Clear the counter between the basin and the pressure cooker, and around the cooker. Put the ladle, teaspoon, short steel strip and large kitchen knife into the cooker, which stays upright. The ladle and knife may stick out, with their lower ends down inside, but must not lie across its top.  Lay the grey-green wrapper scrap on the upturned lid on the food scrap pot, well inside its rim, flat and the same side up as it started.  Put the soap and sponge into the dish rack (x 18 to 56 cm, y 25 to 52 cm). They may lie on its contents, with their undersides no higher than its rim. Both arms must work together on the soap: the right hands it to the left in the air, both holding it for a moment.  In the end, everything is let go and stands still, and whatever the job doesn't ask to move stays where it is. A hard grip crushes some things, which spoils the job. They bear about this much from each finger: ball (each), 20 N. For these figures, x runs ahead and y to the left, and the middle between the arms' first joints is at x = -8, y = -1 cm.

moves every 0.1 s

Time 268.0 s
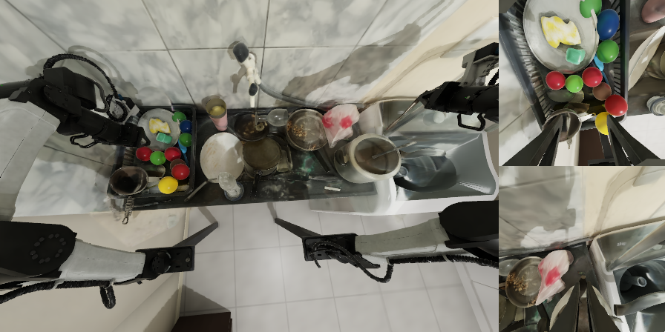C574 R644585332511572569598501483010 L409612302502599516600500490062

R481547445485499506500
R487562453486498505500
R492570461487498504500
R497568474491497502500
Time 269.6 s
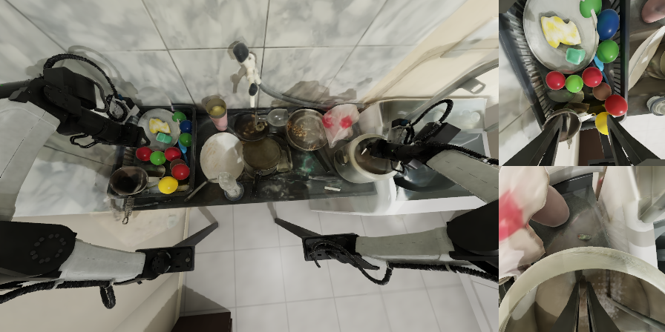C574 R639634312505584553598505482010 L409612302502599516600500490062

R499527491495499500500
R499526490495499501500
R499526490494499501500
R499525490494499501515
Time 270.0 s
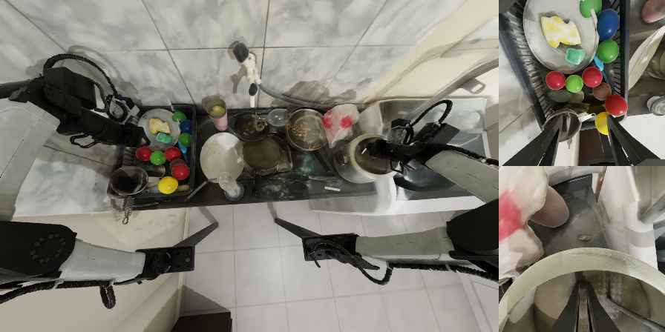C574 R639634312506584554598505482012 L409612302502599516600500490062

R498525490494499501515
R498523490495499501510
R499515493496499501500
R501506497
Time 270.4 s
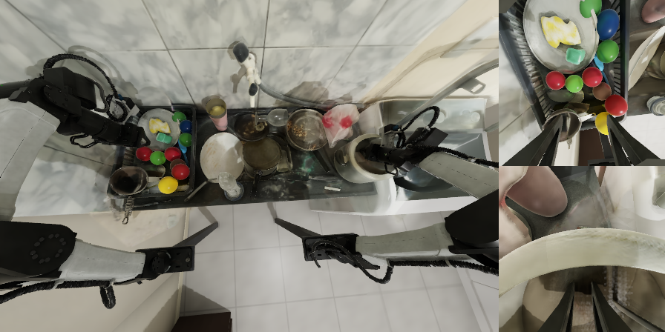C574 R638641310504587549598505483023 L409612302502599516600500490062

hold
R501498502
R500498502
R500491502
R500484501
R501469501
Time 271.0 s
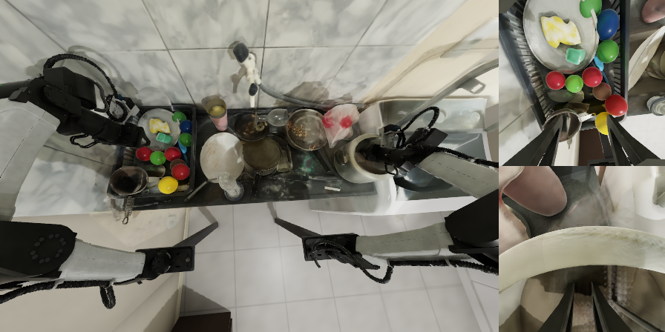C574 R638641309504587549598505483023 L409612302502599516600500490062

R500454501
R501437502
R500424501500500500500
R500420505497500500514
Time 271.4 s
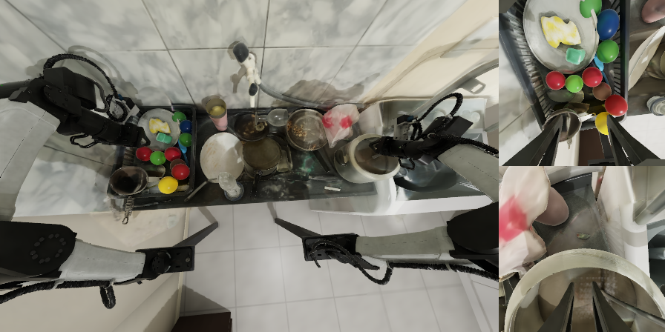C574 R641626313505587550599504483027 L409612302502599516600500490062

R498423506493500501514
R497438508490499502521
R495458508486499504515
R490488505484499506514
